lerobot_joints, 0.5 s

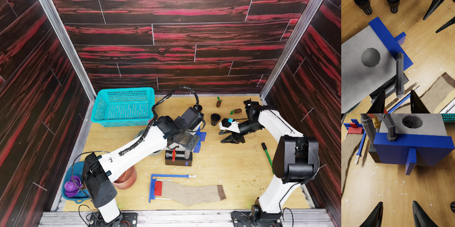R joints -3 104 81 -69 -48 -94, 331 -193 140, 0 74 -67, 100 0 -1, 40. L joints -52 99 97 -57 -6 -10, 277 -26 216, 39 -33 -86, -65 -76 0, 36. Camera -117 52 882, 63 0 -78, -1 -100 -1
{"right_j1.pos": -3.3, "right_j2.pos": 104.0, "right_j3.pos": 80.5, "right_j4.pos": -69.3, "right_j5.pos": -48.0, "right_j6.pos": -93.7, "right_grip.pos": 42, "left_j1.pos": -52.5, "left_j2.pos": 98.9, "left_j3.pos": 96.9, "left_j4.pos": -57.5, "left_j5.pos": -6.1, "left_j6.pos": -10.3, "left_grip.pos": 38}

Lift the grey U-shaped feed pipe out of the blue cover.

{"right_j1.pos": -3.2, "right_j2.pos": 104.0, "right_j3.pos": 80.5, "right_j4.pos": -69.0, "right_j5.pos": -48.0, "right_j6.pos": -93.5, "right_grip.pos": 42, "left_j1.pos": -52.2, "left_j2.pos": 101.5, "left_j3.pos": 93.6, "left_j4.pos": -51.2, "left_j5.pos": -5.8, "left_j6.pos": -9.6, "left_grip.pos": 37}
